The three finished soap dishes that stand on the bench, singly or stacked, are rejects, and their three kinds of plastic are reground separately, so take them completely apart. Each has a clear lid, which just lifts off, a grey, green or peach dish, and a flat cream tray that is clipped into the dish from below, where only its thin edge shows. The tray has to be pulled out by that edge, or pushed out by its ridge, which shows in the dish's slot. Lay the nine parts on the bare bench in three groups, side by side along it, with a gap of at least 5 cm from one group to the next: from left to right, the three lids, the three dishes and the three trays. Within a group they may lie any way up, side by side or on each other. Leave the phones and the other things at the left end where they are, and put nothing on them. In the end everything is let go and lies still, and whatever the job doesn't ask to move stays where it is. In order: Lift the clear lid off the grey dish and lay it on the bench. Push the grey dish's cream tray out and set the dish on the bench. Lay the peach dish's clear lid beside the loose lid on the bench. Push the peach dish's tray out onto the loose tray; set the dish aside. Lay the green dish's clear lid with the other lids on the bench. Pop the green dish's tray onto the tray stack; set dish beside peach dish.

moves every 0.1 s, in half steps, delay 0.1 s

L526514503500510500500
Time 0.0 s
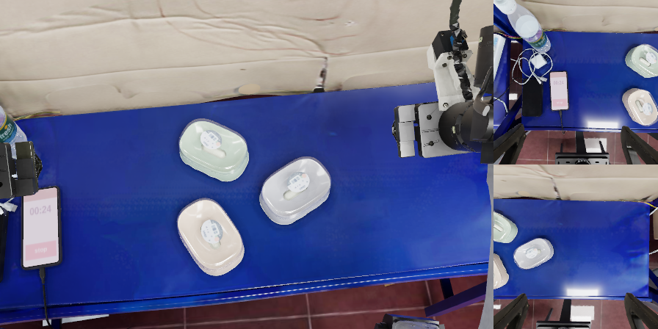C567 R562656333495588548599498514093 L419658315499589545599496510093

L552530505498518500500
L552528503500518500500
L556524503502518502500
L558522506506520503500
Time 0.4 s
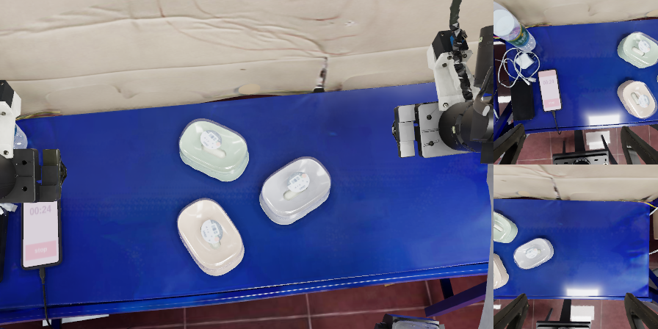C567 R562656333495588548599498514093 L426664316504591542600495500093

L570530505504524502500
L548520505504516502500
L546518506506514501500
L551520509506516501500
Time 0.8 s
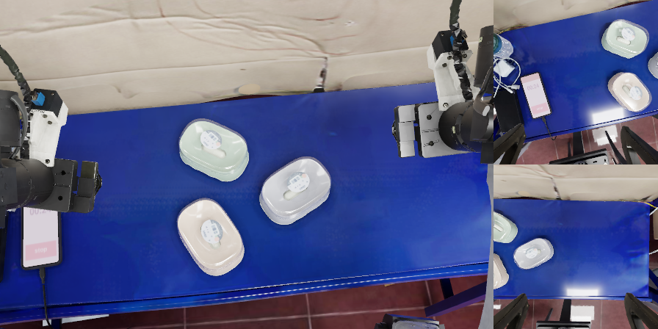C567 R562656333495588548599498514093 L437669316510591541599495486093

L568532507504522502500
L552520507504516502500
L547520509504514500500
L551524511506516501500
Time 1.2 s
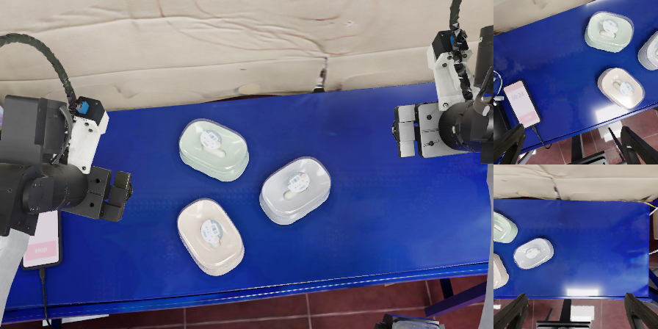C567 R562656333495588548599498514093 L447674316515591539596496473093

L565536510504522502500
L552526507502516502500
L549524513504516502500
L555530515504516502500
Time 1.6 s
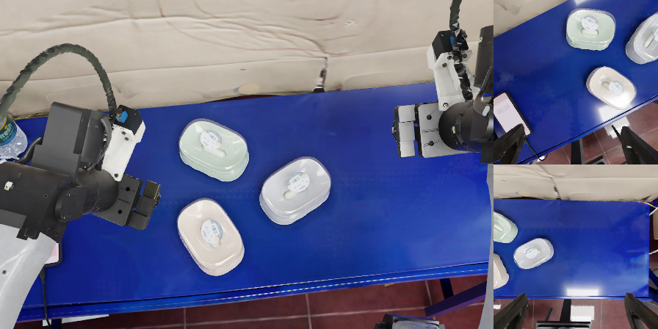C567 R562656333495588548599498514093 L457679317519591537592496462093

L567542513500522502500
L553532511500516502500
L551530515502516500500
L557532514502518500500
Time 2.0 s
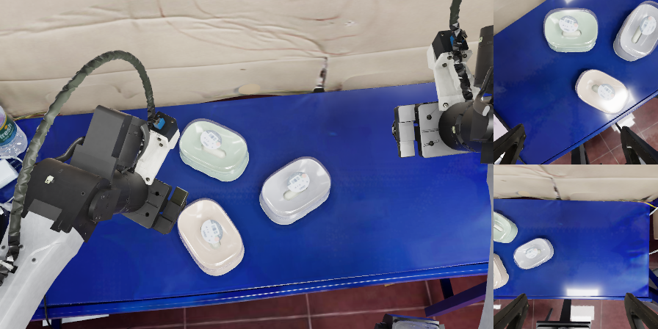C567 R562656333495588548599498514093 L466685318523591534587496451093

L571542513502524502500
L555532509500518502500
L555532511502520500500
L559532512502522500500
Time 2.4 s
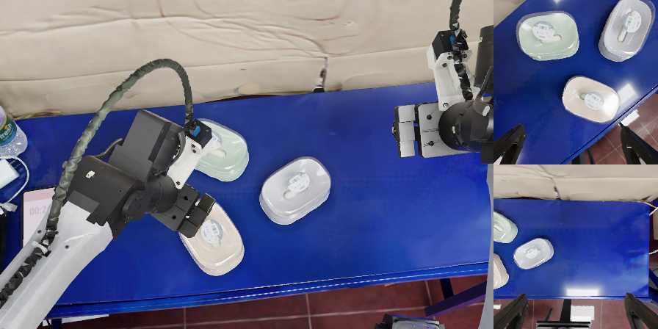C567 R562656333495588548599498514093 L476691318526592530581496442093

L571542511502528502500
L558534506502522502500
L558532508502522500500
L561532510502524500500
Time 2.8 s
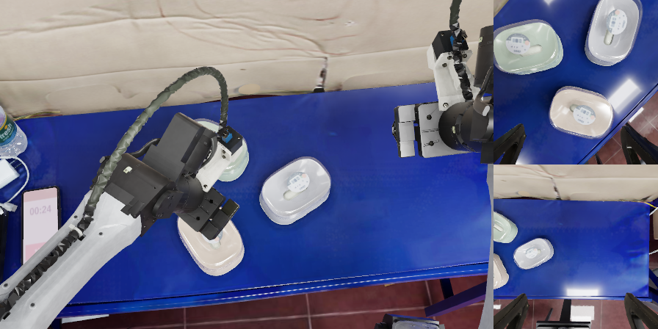C567 R562656333495588548599498514093 L485697320528592527574497433093

L575540511500530500500
L583546512500530500500
L581534516504528498500
L571520519507524495500
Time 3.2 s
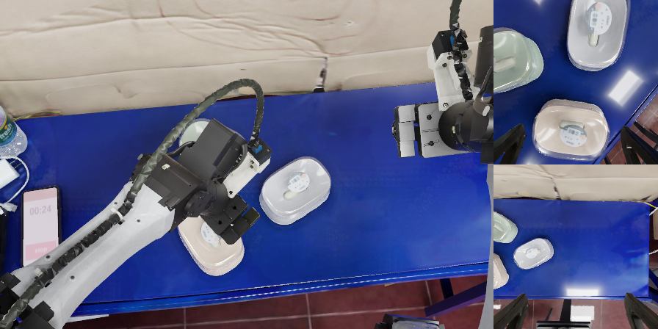C567 R562656333495588548599498514093 L495706320529593521565497424093

L560516522507518495500
L548516523505512494500
L542516522504508496500
L534514517502508496500
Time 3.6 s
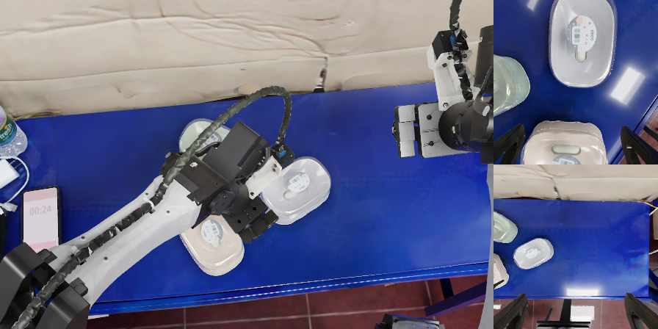C567 R562656333495588548599498514093 L502711322531593520559498419093

L527506513502506496500
L523502512502504496500
L523502512502504496500
L523506512
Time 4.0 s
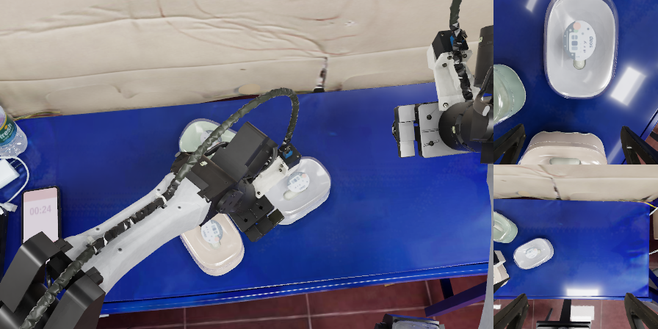C567 R562656333495588548599498514093 L505713323531593520558498419093

L523508512
L523508510
L521504510
L517500508
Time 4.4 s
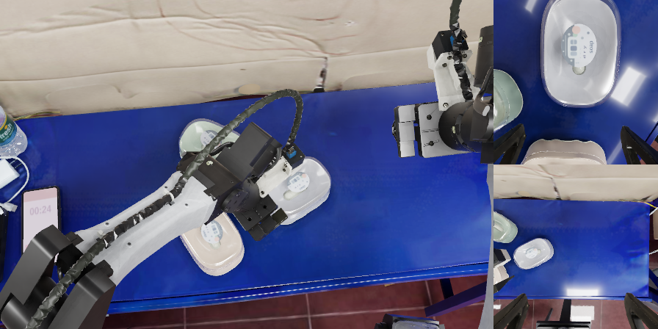C567 R562656333495588548599498514093 L506716324531593520558498418093

L513496507
L514494505
L512494505
L512494505
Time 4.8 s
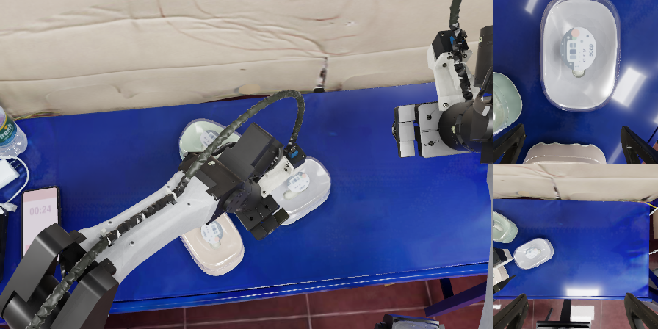C567 R562656333495588548599498514093 L507716325532593520558498418093

L512494503
L512496503
L510496503
L510496503
L510496503
L510496503
L510496503
L510496503
L506498501
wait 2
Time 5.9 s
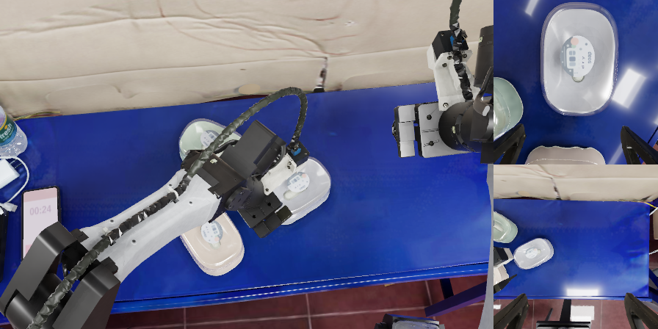C567 R562656333495588548599498514093 L508715326533592521557498418093

hold
L508512501
L516522502500504500500
L524532506
L527534511500506498500
L527532517
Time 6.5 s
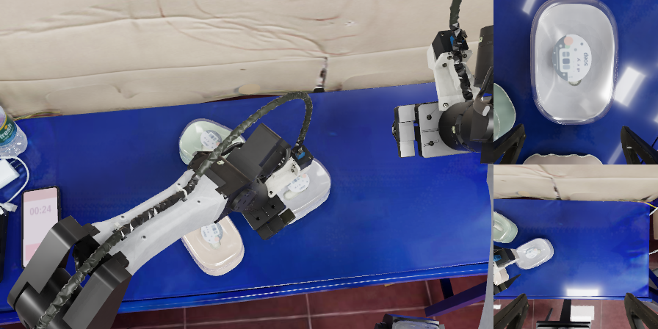C567 R562656333495588548599498514093 L510719326532593519556497417093

L528528519
L524522518
L523516514
R484520494499514506476 L515506511
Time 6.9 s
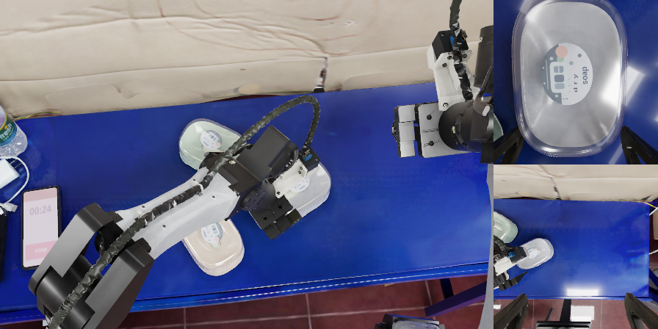C567 R562656333495588548599498514093 L514725327533593518555497416093

R469540487499526512476 L509500507
R456558480500538516463 L505498507502500498477
R456554480504548518475 L504498504502500500477
R459548486508556519484 L502498504502500500484
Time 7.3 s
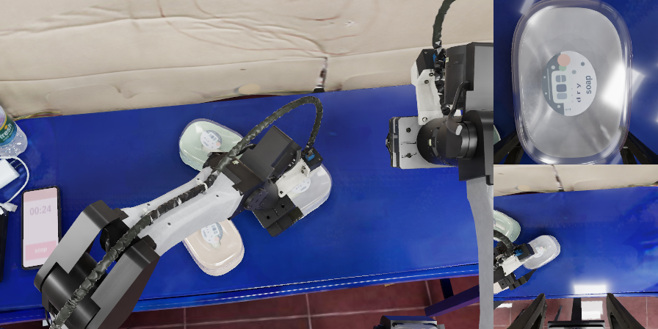C567 R556664330494589545600504506053 L515725328533592518554497416087

R463548492510560521500 L502498502502500500484
R462552494512562521500 L500474502502500500484
R465552493512562521500 L500448502
R466546495514560519500 L476434502502504500490
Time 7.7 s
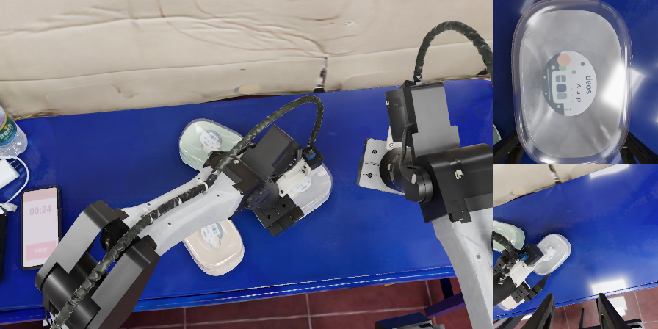C567 R548675325497589546598512484044 L515725329533592518554497416087

R472538499516558518500 L450426501502508500490
R480528502515552515500 L436432494500510500490
R484526502515548513500 L418444498500512500490
R486524501515546511500 L408462493500516500490
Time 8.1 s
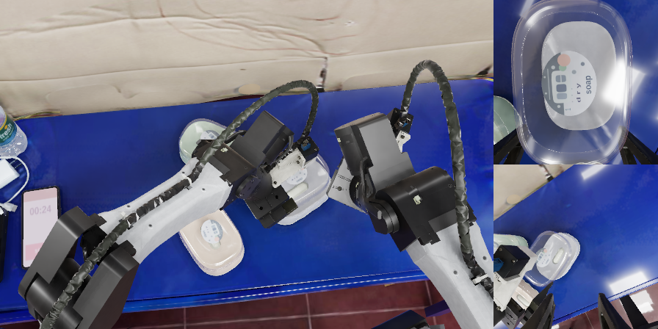C567 R542684323501587548591519464044 L511716330535592518552498414087

R484530496515544511500 L401478486498520502490
R492518499513536509500 L423488483498516502490
R492518501513536509500 L427486483498518500490
R490520501515538508500 L423484483500520500490
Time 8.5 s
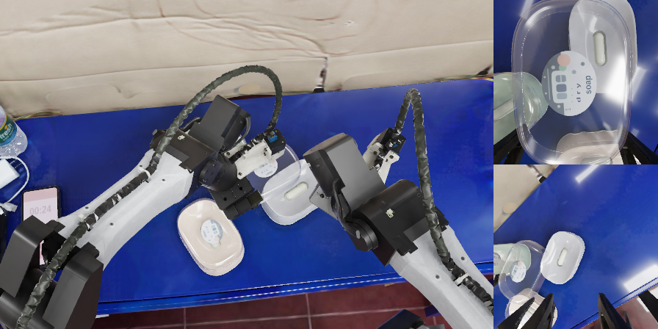C567 R538689321504586551583525450044 L498713331535592516547498412087

R482532494513538507500 L409482483498522500490
R492526497512532505500 L425482485500518500490
R494526499512534505500 L428486481500520498490
R492528499514536505500 L426490477498522498490
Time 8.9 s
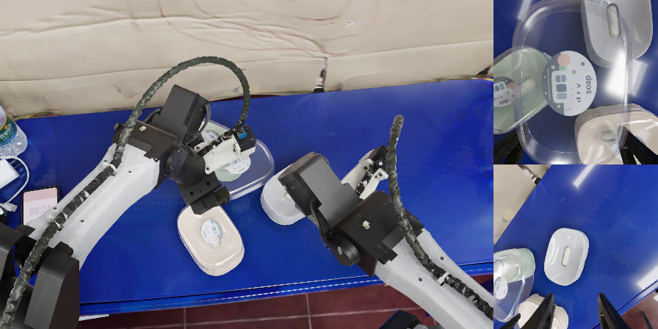C567 R534694319507584553575531441044 L485712333536592515542498409087

R482536494514536505500 L416490476496524498490
R492530497512532503500 L429488481498518498490
R496530502514534503500 L432490475498522498490
R496532504516534504500 L430490473498524498490
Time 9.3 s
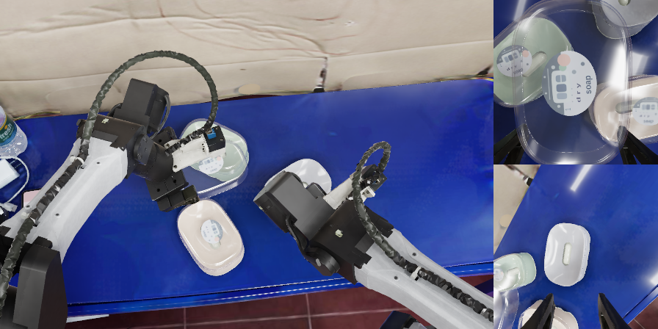C567 R529700318511583555564537433044 L472712333537592512534498406087

R492544501516536504500 L420490474498526498490
R498534502514530501500 L432490477498518498490
R507528511512524501500 L438490478498520496490
R514528517512518499500 L436492480498522496490
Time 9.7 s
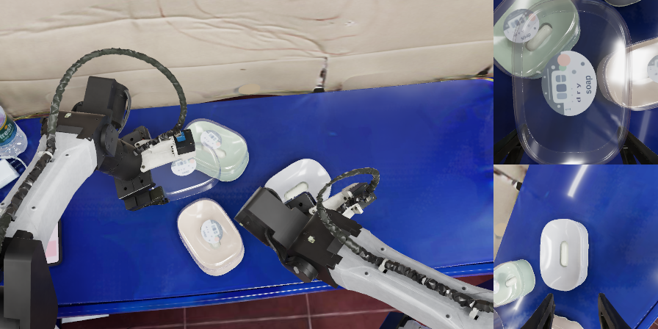C567 R527707317515581556555540427044 L461712333537592509528499404087

R518536520510516497500 L426494481498524496490
R517530516509512495500 L437498484496518496490
R518522518507508495500 L442508480494522495490
R518516520507506495500 L440512478492524495490
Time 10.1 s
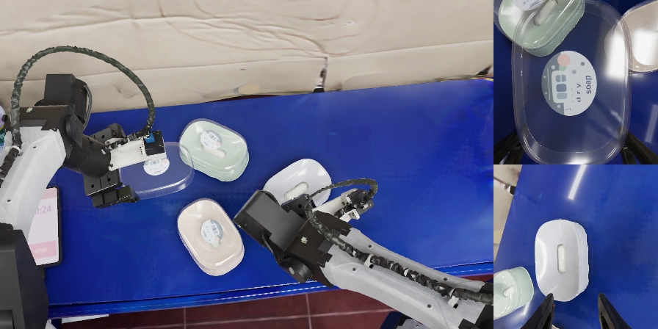C567 R527712319517580557550543425044 L449711334537592509521501402087

R524522520505504492500 L428512479492524495490
R521518512503502490500 L442508478492518495490
R518510506503500490500 L446510475493518493490
R514502503503500490500 L448514473493520493490
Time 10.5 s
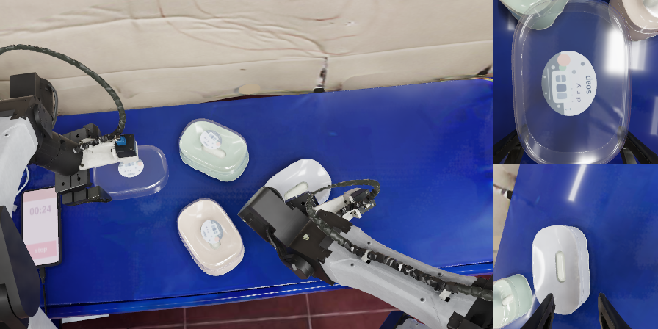C567 R528715321517579558547545424044 L437714334538592506514501401087

R514502501501500490500 L448516477491518493490
R516502500501500488500 L452524475491516493490
R518502500501500488500 L468526475490514495490
R518502500501500488500 L481526472490512495490
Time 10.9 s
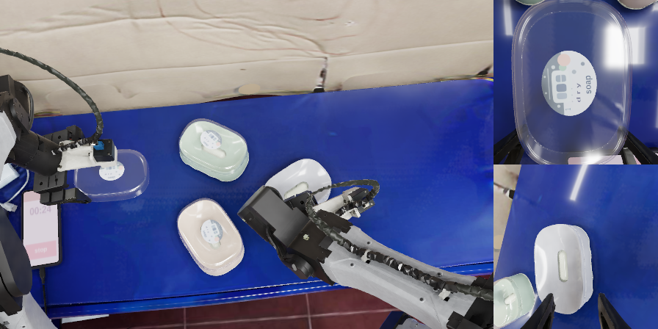C567 R528715321517579559547546425044 L428717335538592503506501400087

R518504498499500488500 L484522474492508495490
R518504498499500488500 L488514477492506495490
R518504498499500488500 L494514479492504495490
R518504498499500488500 L498518480492502497490
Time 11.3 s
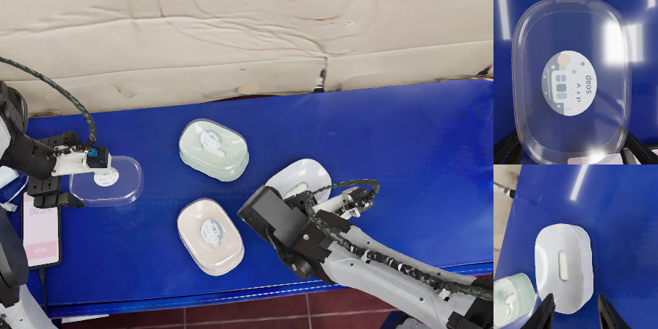C567 R527715322516579559547546425043 L426720334539592501502501400087

R518504498499500488500 L500520480492500497490
R518504498499500488500 L500522480492500497490
R518502498501500490500 L502526476490498497490
R514500499501502492500 L503528474488498495490
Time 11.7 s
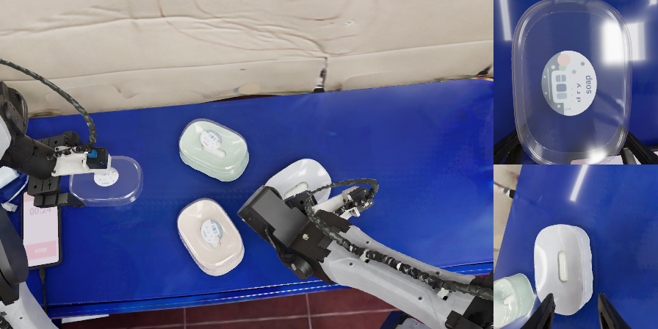C567 R528715322517579559548545425043 L425722335539592502501502400087

R510500499 L503522472488498495490
R508498499 L503516474490498495490
R506498499 L503512472490498497490
R506498499 L503510472490498497490
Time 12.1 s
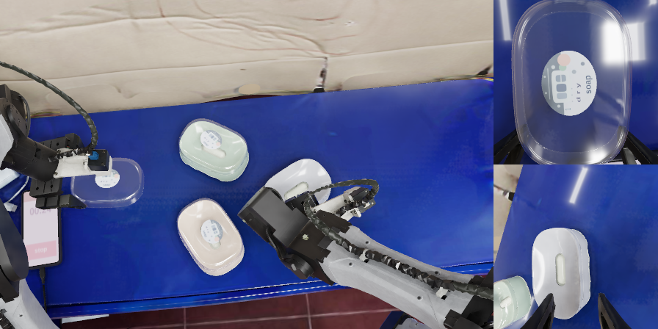C567 R529715322519578559549544425043 L425724335539592502501502400087

R506498501 L503508472490498497490
R504498500 L503506472490498495490
R504498498 L503506472488498495490
R504498498 L503506472488498495490
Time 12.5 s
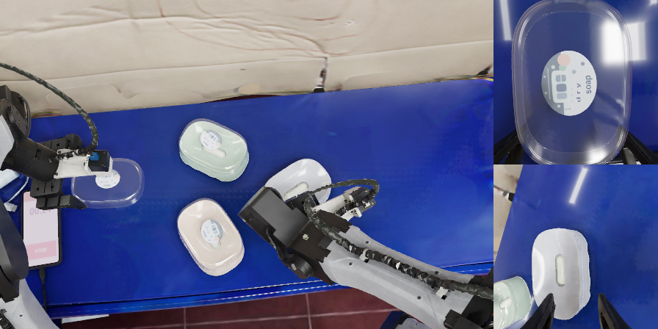C567 R529715322519578559549544425043 L425724335539592502501502400087

R504498498 L505506472488498495490
R504498498 L505506472488498495490
R504498498 L505504472488498495490
R504498498 L505506472488498495490
R504498500 L505506472488498495490
L505506472488498495490
L505506472488498495490
L505506472488498495490
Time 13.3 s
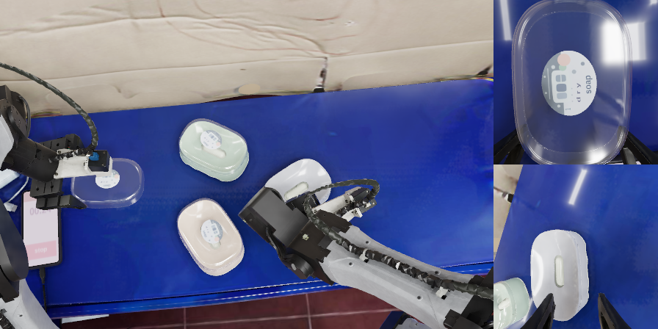C567 R530715321520578559549544425043 L425724335539592502501502400087

L505506472488498497490
L504504476490500497490
L504502484494500497490
L503500490
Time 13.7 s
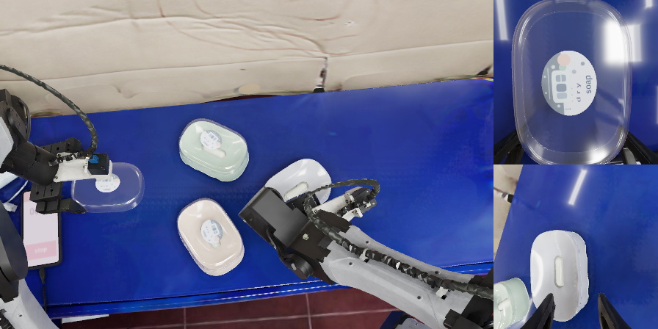C567 R530715321520578559549544425043 L425725333540592500501499400087

L503500490
L503500492
L503500492
L501500492
L503500492
R499510508500496500500 L503512492
R500522516500492500500 L503526492
R502536522500490500500 L503534492
R500546522500488500500 L500534498
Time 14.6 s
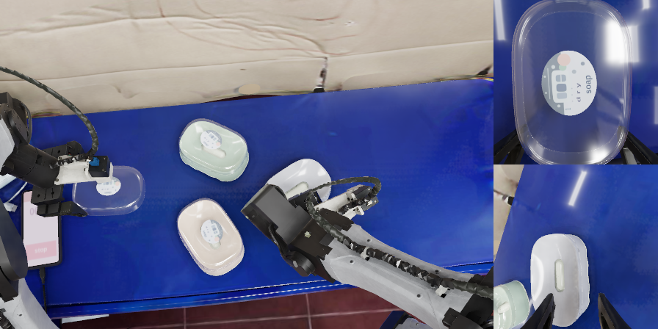C567 R531716323521578559550543425043 L426727331541591498501497400087

R496548522500488502500 L498522504
R494546524499488506500 L497510508
R492540521499490508500 L497504508504500500514
R490534519499490508500 L497502506502500500507
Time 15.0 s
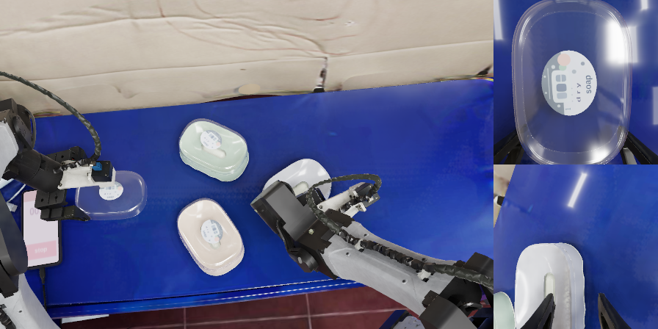C567 R534723326522577559552542426043 L426730331541591497501496400087

R483522512499490508500 L498502504502500500506
R483514504499492506500 L498502504
R484510500499492506464 L488478503
R488510497497494506464 L480456504
